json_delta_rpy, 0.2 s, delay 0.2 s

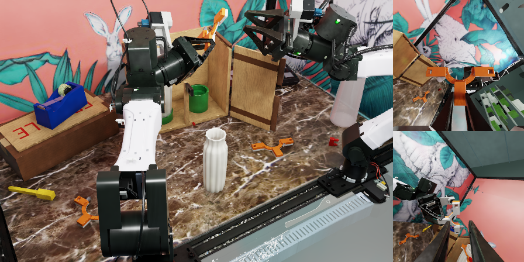R 179 -43 435, 38 84 40, 68 -54 49, 35. L 202 53 397, 23 -97 7, -64 -10 76, 20. Camera -474 480 797, 67 -40 -62, -51 -86 0

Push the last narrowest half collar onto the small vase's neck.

{"right": {"position": {"x": 1.6, "y": -5.1, "z": -1.4}, "rotation": {"roll": 0.2, "pitch": 5.5, "yaw": -4.0}, "grip": 0.49}, "left": {"position": {"x": -3.5, "y": 3.1, "z": -6.8}, "rotation": {"roll": 4.5, "pitch": -2.6, "yaw": -2.7}, "grip": 0.08}}
